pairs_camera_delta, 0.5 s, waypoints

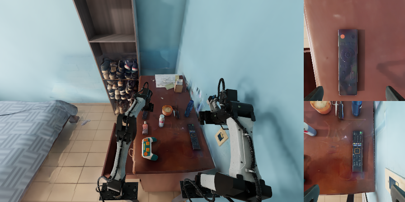R 311 106 642, -1 30 95, 100 2 1, 94. L -48 73 981, 6 37 93, 99 8 -9, 82. Camera 839, 0 -70 -72

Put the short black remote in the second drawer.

R: position x=+0 y=+0 z=+0 | L: position x=-9 y=-2 z=+9 rotation rx=+1.1 ry=+0.0 rz=+0.2 grip=-1
